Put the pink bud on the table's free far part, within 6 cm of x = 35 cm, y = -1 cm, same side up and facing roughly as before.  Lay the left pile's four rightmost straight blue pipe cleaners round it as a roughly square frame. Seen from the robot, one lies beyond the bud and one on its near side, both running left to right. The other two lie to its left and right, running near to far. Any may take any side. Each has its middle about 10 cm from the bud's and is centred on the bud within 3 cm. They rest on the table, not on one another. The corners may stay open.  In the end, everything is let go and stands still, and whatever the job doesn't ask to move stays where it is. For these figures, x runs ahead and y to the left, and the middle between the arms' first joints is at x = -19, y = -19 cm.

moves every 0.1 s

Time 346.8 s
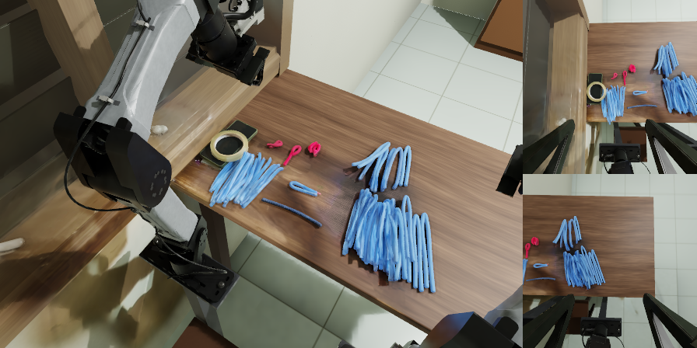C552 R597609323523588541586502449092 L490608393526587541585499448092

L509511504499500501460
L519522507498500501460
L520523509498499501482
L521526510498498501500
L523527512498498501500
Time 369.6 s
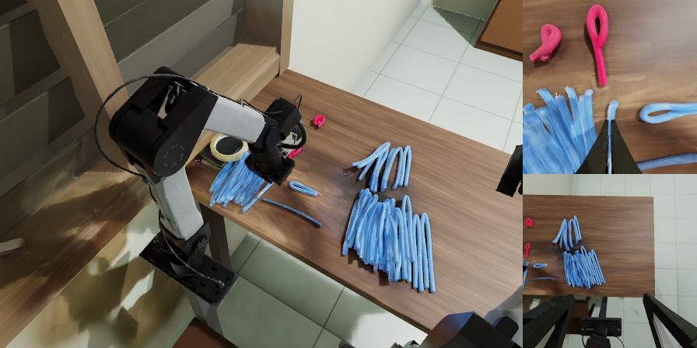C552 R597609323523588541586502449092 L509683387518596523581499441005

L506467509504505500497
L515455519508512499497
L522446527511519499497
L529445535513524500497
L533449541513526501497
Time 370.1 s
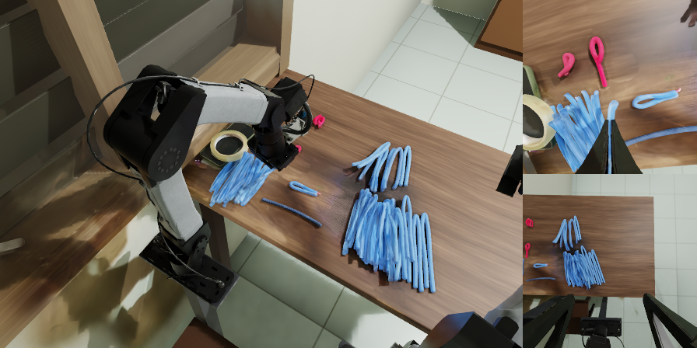C552 R597609323523588541586502449092 L511670390517596524571505429005

L536461544513526502497
L535475543511526503497
L527483533509521503497
L527486533509521503497
L530486537510521502497
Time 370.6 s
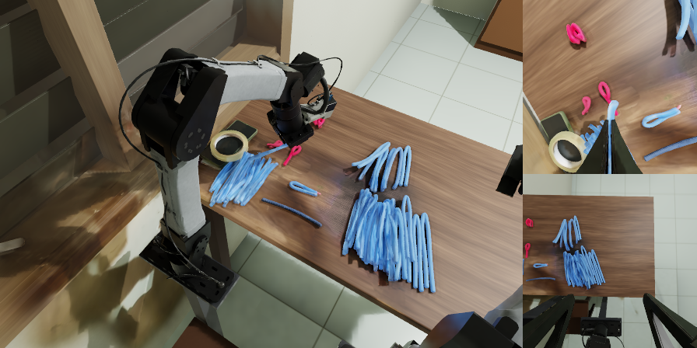C552 R597609323523588541586502449092 L521665403519594527549515414005

L528487535509519501497
L529487536509520500497
L533486540510521499497
L531486537510518499497
L531487538510519498497
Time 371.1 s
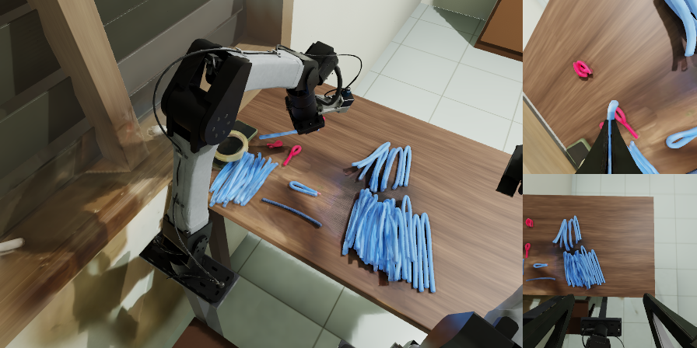C552 R597609323523588541586502449092 L529666413521593530529523407005

L532486540510521498497
L530486537510519497497
L530487538509519496497
L532487540509521496497
L530487536508519496497
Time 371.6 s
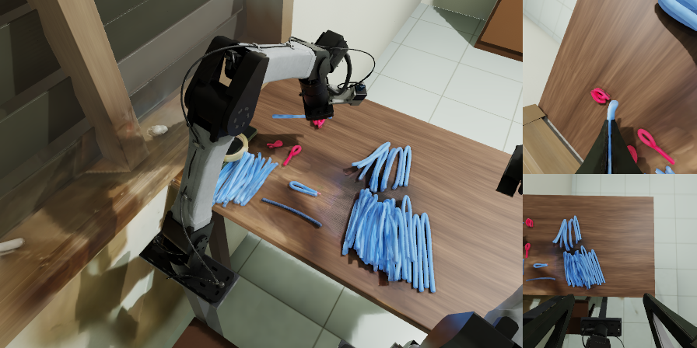C552 R597609323523588541586502449092 L538666426527591533508532406005

L530488535508520496497
L532488537509521495497
L528488533508519495497
L527492533507520496497
L530493535508521495497
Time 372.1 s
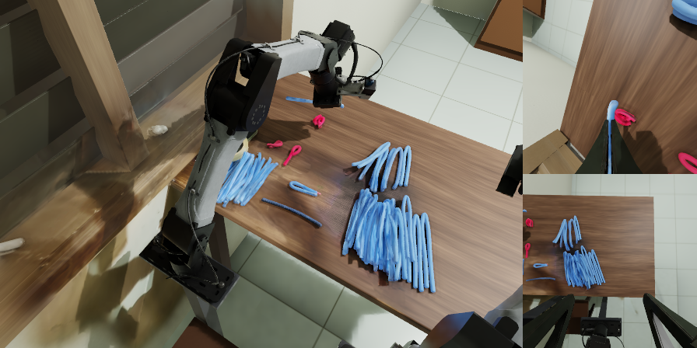C552 R597609323523588541586502449092 L548666438535587534489540409005

L527493532508519495497
L526499530508521495497
L528501533508524494497
L522499526507519494497
L517505521507520493497
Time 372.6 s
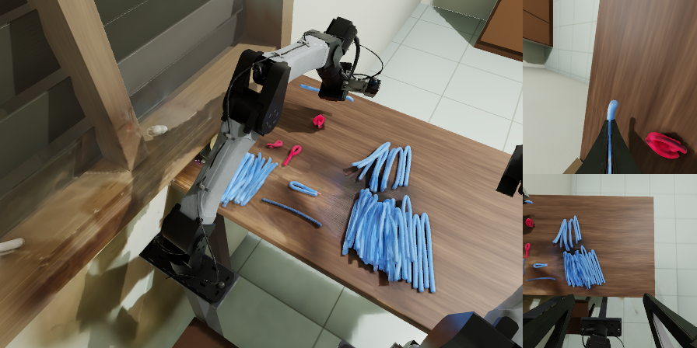C552 R597609323523588541586502449092 L555671449543584531471546416005

L517505519508523492497
L516499517508519492497
L513502515506516493497
L513502513506513493497
L512498512505511493497
